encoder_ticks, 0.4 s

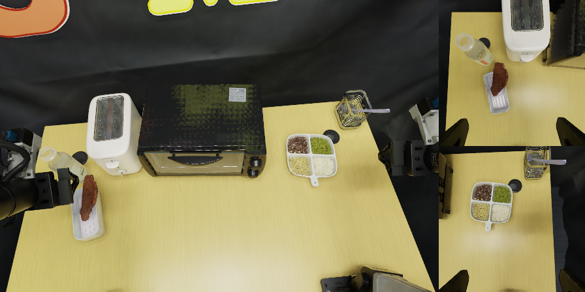R joints -14 77 98 -85 -6 -11, 270 -380 307, 45 -1 -89, -3 -100 -1, 92. L joints 13 76 99 -84 6 11, 275 378 316, 49 0 -87, 2 -100 1, 92. Camera 75 38 835, 44 -3 -90, -9 -100 -1
1891,2922,3167,1081,1983,1926,92,2201,2917,3179,1094,2120,2171,92

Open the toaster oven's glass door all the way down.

1989,2897,3134,1103,2012,1950,92,2201,2917,3179,1094,2120,2171,92
